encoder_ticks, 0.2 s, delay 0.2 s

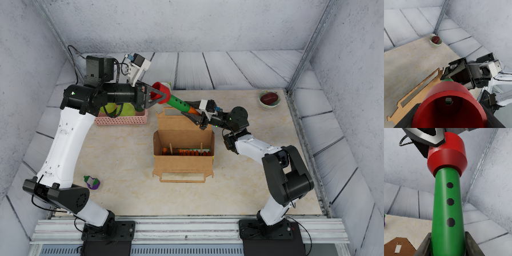R joints 24 97 55 64 -51 -3, 350 -5 339, 22 95 23, 89 -29 35, 35. L joints -17 92 114 -59 44 -1, 339 79 429, 36 -83 -42, -73 -53 43, 62. Camera -140 -36 950, 55 1 -83, 0 -100 -2
2323,3150,2672,2781,1467,2014,35,1859,3090,3348,1382,2548,2034,62

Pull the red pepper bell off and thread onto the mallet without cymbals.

2323,3152,2673,2784,1469,2014,0,1887,3111,3439,1305,2566,2053,21
